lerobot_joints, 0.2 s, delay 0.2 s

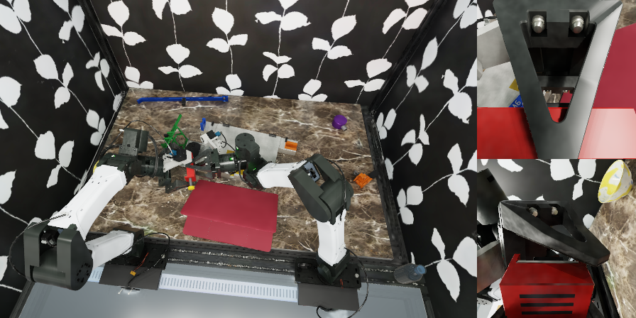R joints 47 113 61 50 -58 76, 231 145 202, -24 97 -2, 19 3 -98, 50. L joints -5 61 42 -37 49 60, 233 155 183, 30 -79 -54, -96 -24 -17, 94. Camera -175 -28 909, 54 4 -84, 9 -100 2
{"right_j1.pos": 46.7, "right_j2.pos": 113.2, "right_j3.pos": 60.5, "right_j4.pos": 50.3, "right_j5.pos": -57.8, "right_j6.pos": 75.8, "right_grip.pos": 52, "left_j1.pos": -4.9, "left_j2.pos": 61.0, "left_j3.pos": 41.9, "left_j4.pos": -36.6, "left_j5.pos": 49.4, "left_j6.pos": 60.3, "left_grip.pos": 98}

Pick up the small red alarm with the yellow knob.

{"right_j1.pos": 43.8, "right_j2.pos": 107.4, "right_j3.pos": 53.9, "right_j4.pos": 56.6, "right_j5.pos": -56.9, "right_j6.pos": 78.4, "right_grip.pos": 9, "left_j1.pos": 5.1, "left_j2.pos": 59.6, "left_j3.pos": 48.3, "left_j4.pos": -54.9, "left_j5.pos": 54.4, "left_j6.pos": 74.5, "left_grip.pos": 98}
